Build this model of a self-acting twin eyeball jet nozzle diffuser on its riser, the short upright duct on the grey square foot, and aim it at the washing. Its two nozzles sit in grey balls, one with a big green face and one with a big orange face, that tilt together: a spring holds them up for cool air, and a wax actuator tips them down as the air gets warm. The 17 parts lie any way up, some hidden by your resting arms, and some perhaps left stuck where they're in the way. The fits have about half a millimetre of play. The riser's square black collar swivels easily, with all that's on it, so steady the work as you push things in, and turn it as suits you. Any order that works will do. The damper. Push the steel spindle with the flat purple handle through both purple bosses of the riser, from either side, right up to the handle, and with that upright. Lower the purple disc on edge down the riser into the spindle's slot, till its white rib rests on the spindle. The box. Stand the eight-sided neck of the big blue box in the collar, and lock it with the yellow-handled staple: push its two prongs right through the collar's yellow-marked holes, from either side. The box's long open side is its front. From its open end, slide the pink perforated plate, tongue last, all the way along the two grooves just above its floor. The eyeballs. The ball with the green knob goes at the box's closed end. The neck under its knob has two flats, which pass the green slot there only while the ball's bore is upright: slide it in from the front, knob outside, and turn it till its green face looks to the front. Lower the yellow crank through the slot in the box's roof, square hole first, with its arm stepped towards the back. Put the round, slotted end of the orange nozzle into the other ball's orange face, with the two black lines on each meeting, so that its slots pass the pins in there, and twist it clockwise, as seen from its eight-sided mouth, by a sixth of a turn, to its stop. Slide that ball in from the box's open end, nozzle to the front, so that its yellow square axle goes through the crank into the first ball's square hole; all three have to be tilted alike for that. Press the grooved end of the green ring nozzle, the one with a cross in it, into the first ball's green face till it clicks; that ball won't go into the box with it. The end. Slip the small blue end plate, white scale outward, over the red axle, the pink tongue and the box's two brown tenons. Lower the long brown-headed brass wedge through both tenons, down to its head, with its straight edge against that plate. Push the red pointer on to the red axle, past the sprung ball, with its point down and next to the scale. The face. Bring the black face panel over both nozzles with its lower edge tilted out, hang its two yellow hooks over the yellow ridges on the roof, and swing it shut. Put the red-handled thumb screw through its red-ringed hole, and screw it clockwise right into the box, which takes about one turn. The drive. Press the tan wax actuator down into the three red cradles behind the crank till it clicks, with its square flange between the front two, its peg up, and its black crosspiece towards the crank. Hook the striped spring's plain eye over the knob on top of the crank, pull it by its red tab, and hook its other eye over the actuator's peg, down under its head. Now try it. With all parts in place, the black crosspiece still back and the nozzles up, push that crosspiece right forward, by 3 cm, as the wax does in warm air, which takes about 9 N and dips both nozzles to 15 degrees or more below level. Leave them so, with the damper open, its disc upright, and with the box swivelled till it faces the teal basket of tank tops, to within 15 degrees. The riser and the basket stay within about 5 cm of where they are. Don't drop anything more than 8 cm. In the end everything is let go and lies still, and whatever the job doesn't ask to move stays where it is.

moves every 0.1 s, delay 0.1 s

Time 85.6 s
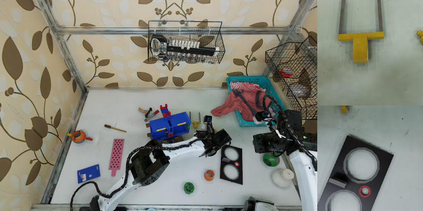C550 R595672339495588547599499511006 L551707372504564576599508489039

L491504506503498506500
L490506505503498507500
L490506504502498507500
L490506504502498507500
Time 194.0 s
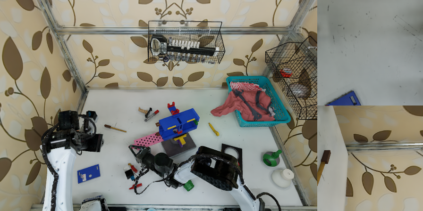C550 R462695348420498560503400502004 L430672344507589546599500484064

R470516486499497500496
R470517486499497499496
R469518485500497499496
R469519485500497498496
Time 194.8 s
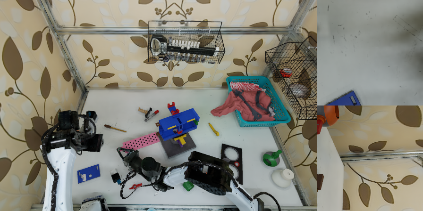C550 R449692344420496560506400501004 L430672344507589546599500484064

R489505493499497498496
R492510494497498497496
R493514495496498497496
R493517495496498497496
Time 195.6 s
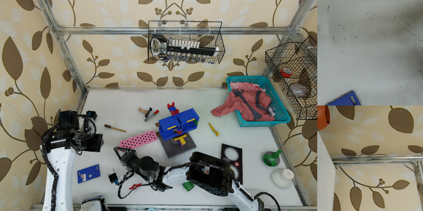C550 R447688343420495559505400498004 L430672344507589546599500484064

R494517495495498499496
R496518497496498499496
R497518499497499498496
R498518500498499498496
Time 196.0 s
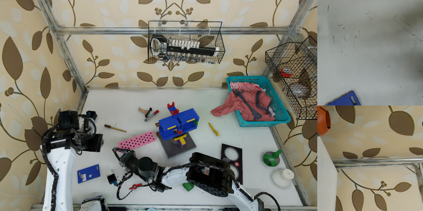C550 R446688341419495558506400500004 L430672344507589546599500484064

R499516500498499498496
R500511500
R500504500
hold
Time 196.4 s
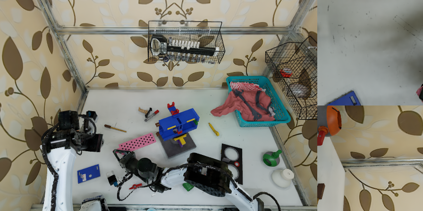C550 R446692342419498558504400502004 L430672344507589546599500484064

hold
L505500497493494490500
L510501493487488479500
L515500490482482471500
L519499487480479466500
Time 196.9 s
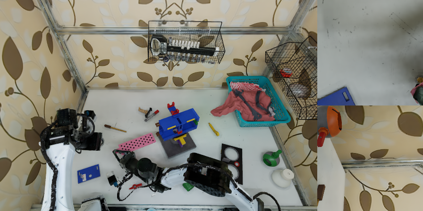C550 R445692341419498558504400502004 L431673344513591540599490491064

L524497485479478464500
L526497486478477463500
L531498490476476463500
L534498493475475463500
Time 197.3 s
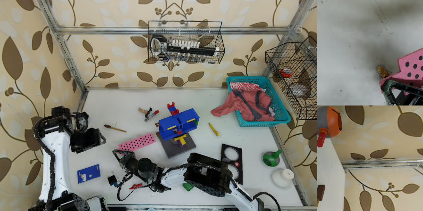C550 R445692341418498558504400502004 L434674342534590528590460518064

L538498502474475465500
L542498508472474466500
L545500515469475468500
L548501519467476469500
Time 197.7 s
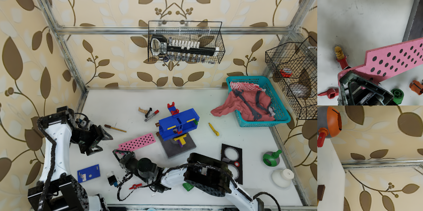C550 R445692341418498558504400502004 L444676343556581517566444549064

L547501522465476472500
L545500524463477474500
L541498523465479477500
L537497521465481480500
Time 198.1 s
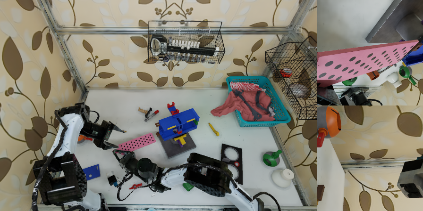C550 R445692341418497558505400502004 L457679350572569505540452578064

L529496514472486485500
L522494510478489488500
L514493504486493491500
L509493501491495494500
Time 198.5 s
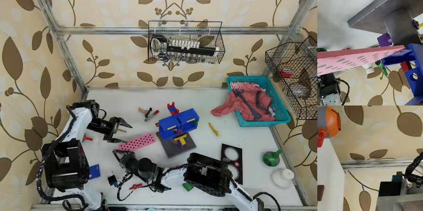C550 R445692341418497558505400502004 L464680356581559499523470592064

L507494499493497495500
L506495499495499496500
L506495498495499496500
L505496498496500497500
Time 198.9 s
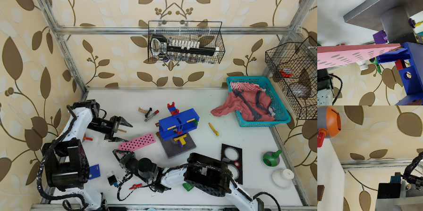C550 R445692341418497558505400502004 L465680356582558500521471593064

L504497497496500497500
L503498497496500498500
L502499497497500499500
L501499497
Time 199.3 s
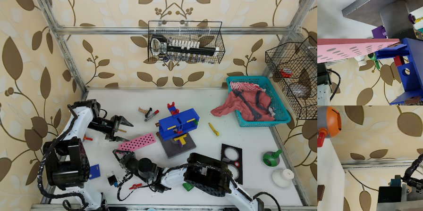C550 R445692341418497558505400502004 L466679356583556498520473594064

hold
hold
hold
hold
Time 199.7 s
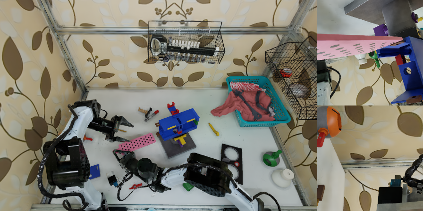C550 R446692341418498558505400502004 L466679355583555498520474595064

hold
R505500502502502497497
R509499505503504495497
R513498507503504495497
R514493508502503498497
R515488508
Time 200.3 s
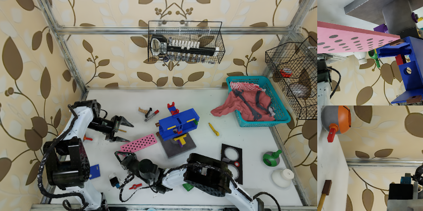C550 R447696341419501558499400501004 L466679355583555498520474595064

R516482510501502502497
R513477508502501504497
R510472506503500506497
R505469503503500507497
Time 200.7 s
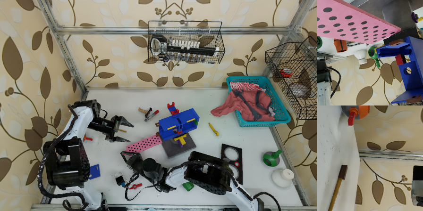C550 R453702344421507560493400502004 L466679355583555498520474595064

R503470500503499507497
R501469500503499507497
R500469500502499506497
R499469500502499506497
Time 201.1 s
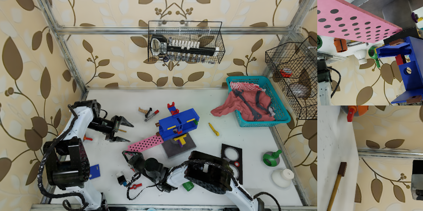C550 R454702344420505560494400502004 L466679355583555498520474595064

R499470500502500506496
R499471500502500506497
R500474500502500505497
R500483500501500503497
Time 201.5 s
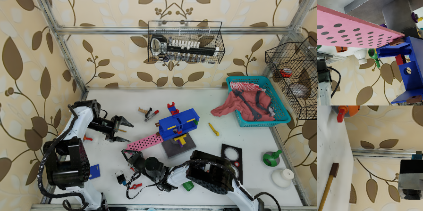C550 R454697344420502560498400501004 L466679355583555498520474595064

R500492500
R500493501
R499493500
R499493500
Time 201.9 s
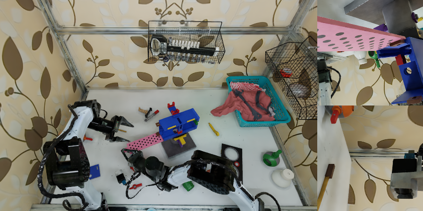C550 R454696344420502560499400502004 L466679355583555498520474595064

R500493501
R500492501
R499493500
R499492500
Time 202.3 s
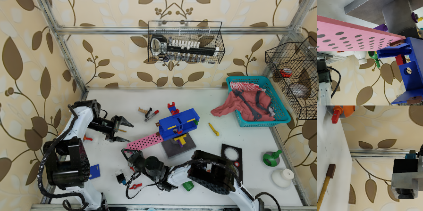C550 R454696344420503560498400502004 L466679355583555498520474595064

R499492500
R499492500
R499492501
R499492501
R499492501
R499492501
R499492501
R499492501
R499492501
R499492500
R499492499501500501497
R498493499
R499493500
R499493501
R499493501
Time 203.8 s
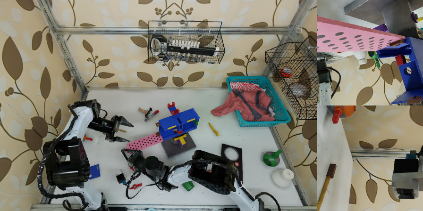C550 R454696344420503560498400502004 L466679355583556498520474595064

R499493501
R499493501
R499493501
R499493501
R498497500
R496500499
R494503498
R492507497
R486507494
R480508491
R476508488
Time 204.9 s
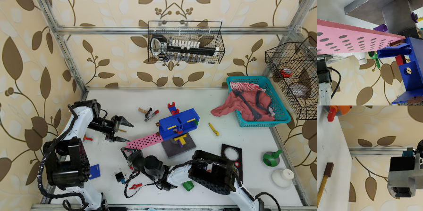C550 R453695346422502562500400504004 L466679355583556498520474595064

R473509483502496498496
R477504481502495498496
R482501482503494497496
R486499484504494497496
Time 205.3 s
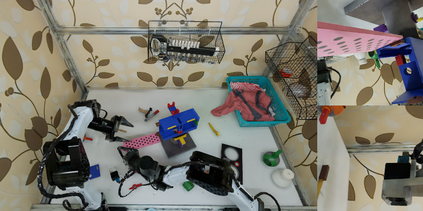C550 R450693346424502564502400505005 L466679355583556498520474595064

R487495485504495497496
R488493485504495497496
R490492488504496498496
R492493490503496499496
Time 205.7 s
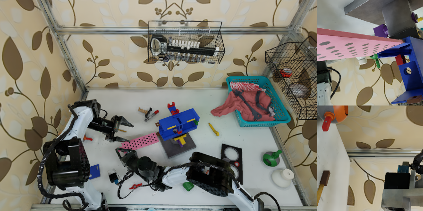C550 R448690344422500562500400500004 L466679355583556498520474595064

R497518493495497498496
R497540493492497494496 L499504500
R497540494491497495496 L499506501
R497540493490497496496 L499506501
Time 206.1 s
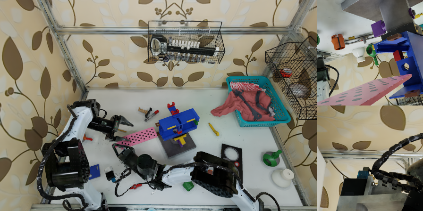C550 R447681343422494562502400493004 L466677355584554499519473594064

R497539494491497496496 L499506501
R498538494491498496496 L499505501
R499536495492498496496 L500504501
R500533497493499496496
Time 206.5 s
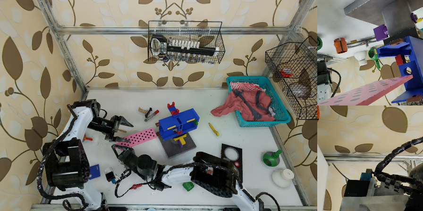C550 R446683342421495561503400495004 L466679355582557498520474594064

R501528500494500496496 L502499500
R502518502496501497496 L502497499
R502508502498501498496 L502497499
R502502502 L502497499
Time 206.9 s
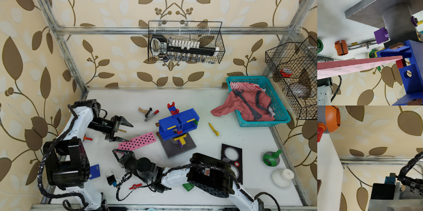C550 R446690341420500560500400500004 L465679356582557498521474594064

R502501502 L502497499
R501501502 L502498499
R501499502 L502498499
R501498502 L501498499
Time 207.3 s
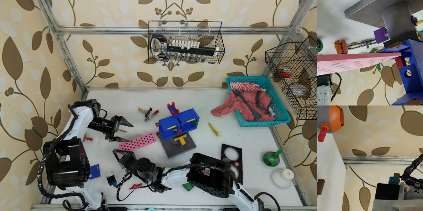C550 R446691341420501560499400501004 L466679356582557498520474594064

R501498502
R501497502
R501497502
R500497501
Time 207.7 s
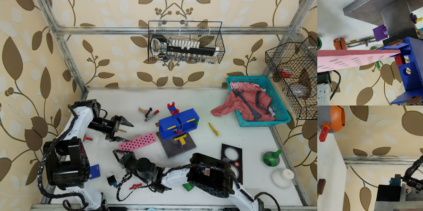C550 R446691341420502560499400501004 L466679356583556498520474594064

R500497501
R500497501
R500497501
R500497500
R503498502
R506498503
R508498504
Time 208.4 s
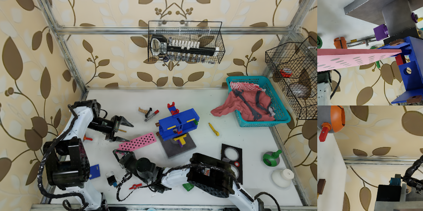C550 R446691341420502560498400501004 L466679355583556498520474595064

R509496504500500500496
R510491505
R510487505
R509483503500499503496
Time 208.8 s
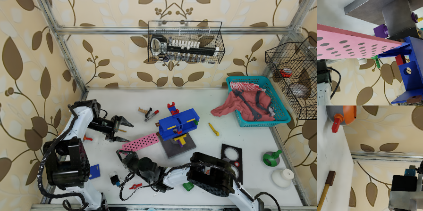C550 R449695343421506561495400503004 L466679355583556498520474595064

R507481502501499504496
R506482501501499504496
R505485500501498504496
R505486500501498504496
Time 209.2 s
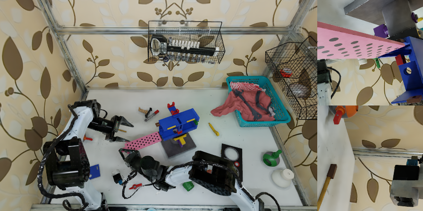C550 R452695344422507562494400503004 L466679355583556498520474595064

R505485500501498505496
R503483500501499506496
R502483499501499506496
R501483499500499505496
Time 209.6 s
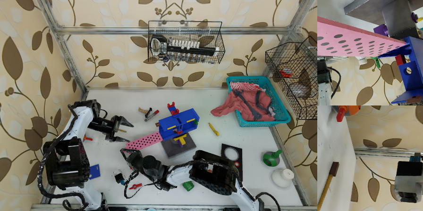C550 R453696344421507561493400503004 L466679355583556498520474595064

R501484499500499505496
R501484499500499505496
R501484499500499505496
R500484499500499505496
R499487499501499504496
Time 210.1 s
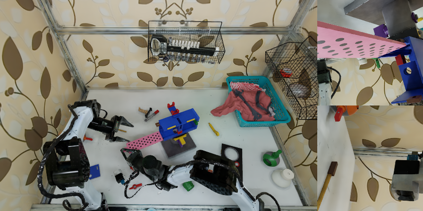C550 R453694344421505561495400503004 L466679355583556498520474595064

R499492499
hold
hold
hold
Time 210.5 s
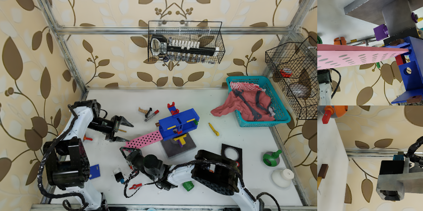C550 R453692344420503560498400502004 L466679355583556498520474595064

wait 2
R501505500
R502508500501499501497
R502509500
R502511501
R501513501
R501515500
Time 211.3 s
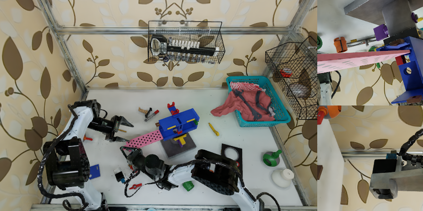C550 R454690344420499560501400501004 L466679355583556498520474595064

R500517500499500497497
R500517500499500497497
R500516500499500497497
R500516500499500497497
